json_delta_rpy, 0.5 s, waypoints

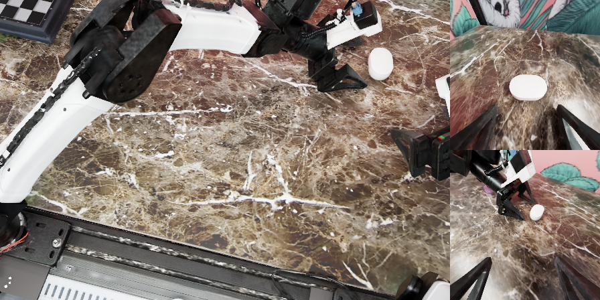R 293 -292 83, 65 52 -56, 62 -79 -1, 92. L 439 -191 14, 15 -87 -48, -98 -18 3, 92. Camera -94 -70 700, 40 10 -91, 23 -97 0

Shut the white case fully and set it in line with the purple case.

{"right": {"position": {"x": -0.1, "y": 0.0, "z": -0.1}, "grip": 0.99}, "left": {"position": {"x": -4.3, "y": 17.0, "z": 58.5}, "rotation": {"roll": -1.9, "pitch": -1.0, "yaw": -0.2}, "grip": 0.99}}
